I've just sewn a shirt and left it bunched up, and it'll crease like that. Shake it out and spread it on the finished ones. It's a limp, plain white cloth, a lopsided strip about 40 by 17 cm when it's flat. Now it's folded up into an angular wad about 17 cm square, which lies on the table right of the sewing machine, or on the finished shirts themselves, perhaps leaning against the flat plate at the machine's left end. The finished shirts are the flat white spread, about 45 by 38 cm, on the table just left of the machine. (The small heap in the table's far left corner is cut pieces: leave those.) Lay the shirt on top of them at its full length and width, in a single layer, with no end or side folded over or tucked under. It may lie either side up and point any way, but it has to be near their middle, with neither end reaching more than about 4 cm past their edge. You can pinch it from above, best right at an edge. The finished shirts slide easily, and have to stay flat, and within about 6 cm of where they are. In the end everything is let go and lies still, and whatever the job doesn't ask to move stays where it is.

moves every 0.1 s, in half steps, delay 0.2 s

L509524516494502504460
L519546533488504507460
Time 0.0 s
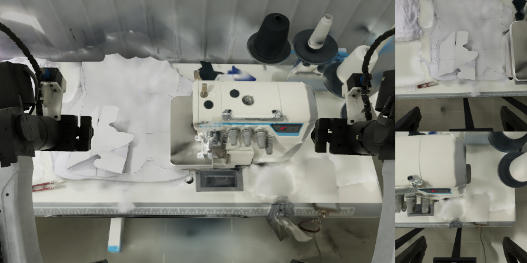C563 R571645322503589545600497498093 L436643323499589546600501501093

L524564545485504511464
L522570553483502513484
L520568553485498515492
L516560553489498516500
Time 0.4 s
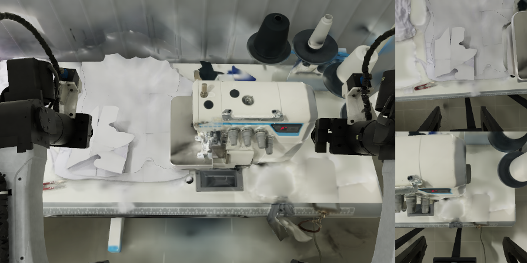C563 R571645322503589545600497498093 L440652327497592538600505495039

L518564553487498515500
L518566553487498515500
L518564551487498515500
L518566549487498515500
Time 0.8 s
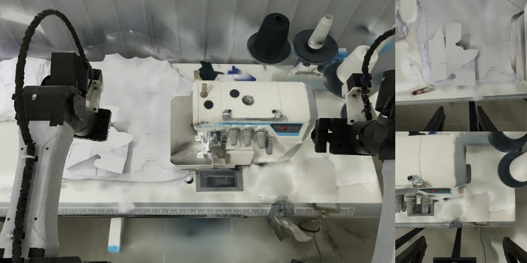C563 R571645322503589545600497498093 L445662335491595530599512491039

L516568547487498515500
L514562541489498514500
L514566539489498512500
L512562537491498512500
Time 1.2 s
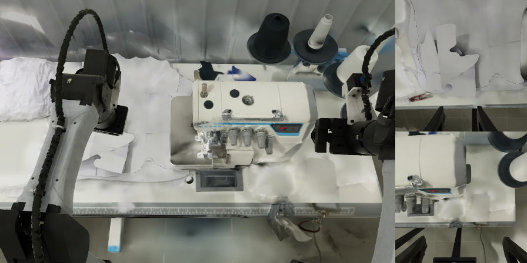C563 R571645322503589545600497498093 L449674343485596522598518488039

L512560535494500510500
L507542524496498508500
L505534520498498508500
L503530516496498508500
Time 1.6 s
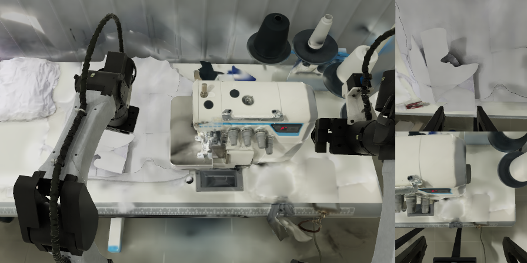C563 R571645322503589545600497498093 L451684348482597517597521486039

L505534514496498508500
L505534512494498506500
L506524510496498504500
L504520508
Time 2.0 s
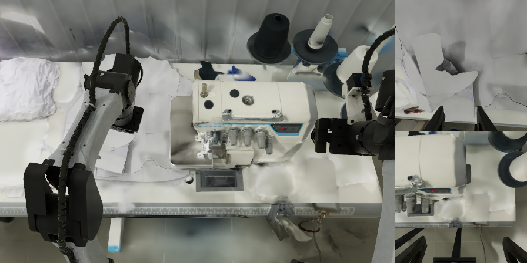C563 R571645322503589545600497498093 L452688350479597516596523485039

L504518508498498504500
L506518510498500506500
L506520508496500506500
L504516506496498506500
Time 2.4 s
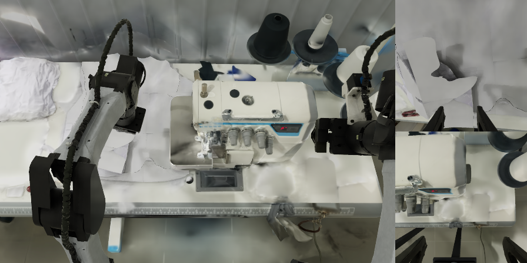C563 R571645322503589545600497498093 L452691351479597515596523485039

L500506504
L500498504
L500496504
L500496504
